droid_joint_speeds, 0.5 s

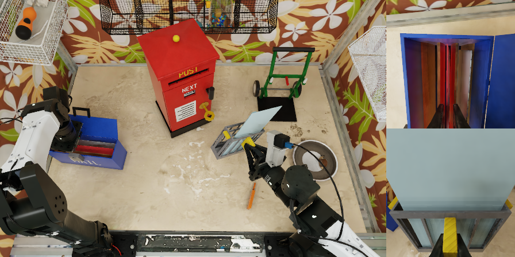R joints 34 40 20 8 4 22, 262 -142 208, 85 48 -22, 40 -85 -34, 12. L joints 17 98 77 -62 -14 -66, 310 438 112, 3 27 -96, 99 -11 0, 12. Camera -5 10 855, 45 2 -89, 1 -100 -2

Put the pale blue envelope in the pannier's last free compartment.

[0.00, 0.00, 0.00, 0.00, 0.00, 0.00, 1.00, -0.01, -0.03, 0.31, -0.32, 0.00, 0.01, 0.88]
